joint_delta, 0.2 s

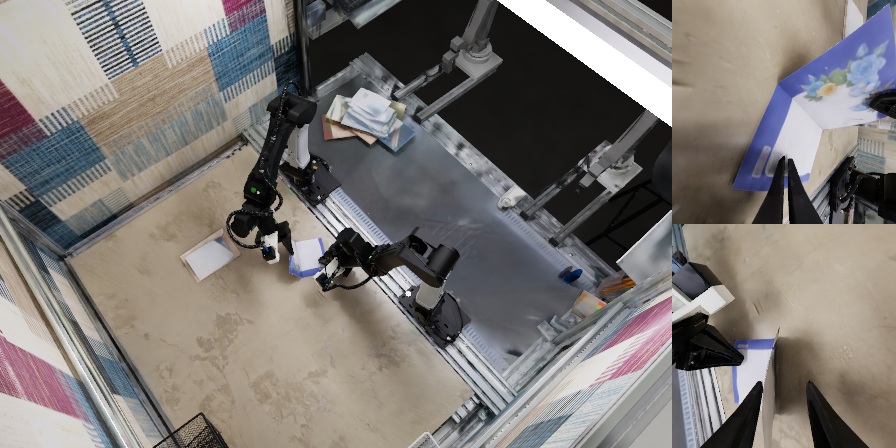R joints 22 82 44 -32 -35 -28, 224 -107 71, 2 63 -78, 84 -44 -33, 46. L joints -75 93 26 24 -15 -81, 132 -34 20, 42 -62 -66, 5 -71 70, 4. Camera 485 467 1491, -28 -35 -89, -77 63 0

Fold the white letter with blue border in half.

R500501483501481501499 L505530483542515508499
